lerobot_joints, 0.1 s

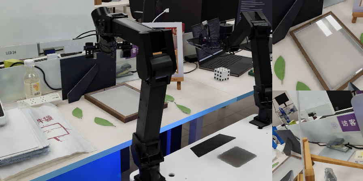R joints -26 113 71 46 -72 28, 497 -372 215, 71 70 -1, 63 -64 -44, 34. L joints -10 77 81 -43 17 15, 375 189 272, 65 -41 -64, -53 -85 0, 88. Camera -610 830 627, 73 -57 -39, -62 -79 0
{"right_j1.pos": -26.1, "right_j2.pos": 113.4, "right_j3.pos": 71.2, "right_j4.pos": 46.3, "right_j5.pos": -71.7, "right_j6.pos": 27.9, "right_grip.pos": 39, "left_j1.pos": -10.5, "left_j2.pos": 77.4, "left_j3.pos": 81.3, "left_j4.pos": -43.4, "left_j5.pos": 16.7, "left_j6.pos": 15.4, "left_grip.pos": 100}

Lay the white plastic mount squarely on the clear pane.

{"right_j1.pos": -25.4, "right_j2.pos": 115.1, "right_j3.pos": 74.4, "right_j4.pos": 44.1, "right_j5.pos": -74.2, "right_j6.pos": 26.8, "right_grip.pos": 39, "left_j1.pos": -10.5, "left_j2.pos": 77.4, "left_j3.pos": 81.3, "left_j4.pos": -43.4, "left_j5.pos": 16.7, "left_j6.pos": 15.4, "left_grip.pos": 100}
